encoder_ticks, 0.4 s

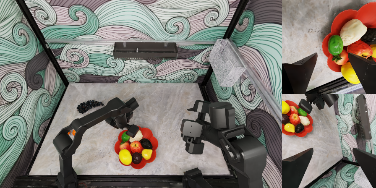R joints 16 51 94 -84 -5 -68, 164 -242 381, 70 29 -65, 71 -19 68, 86. L joints -45 111 96 -75 0 -14, 256 44 117, 0 0 -100, -52 -86 0, 68. Camera -128 -56 894, 65 0 -76, -1 -100 0
2231,2630,3121,1093,1989,1280,86,1534,3308,3137,1195,2048,1885,68

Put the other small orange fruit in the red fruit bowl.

2231,2630,3121,1093,1989,1280,85,1730,3259,3042,1243,2055,1686,69
